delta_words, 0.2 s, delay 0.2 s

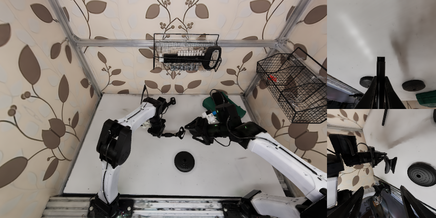R 127 576 331, -75 60 27, 56 80 -22, 76. L -26 721 398, 15 98 -10, 40 4 92, 16. Camera 802, 0 77 63, 100 0 0

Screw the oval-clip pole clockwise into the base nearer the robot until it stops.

R left 13 down 10 away 6 tipaway 0 open 1 L left 3 up 28 near 5 tipaway 1 ccw 3 tipright 2 close 16
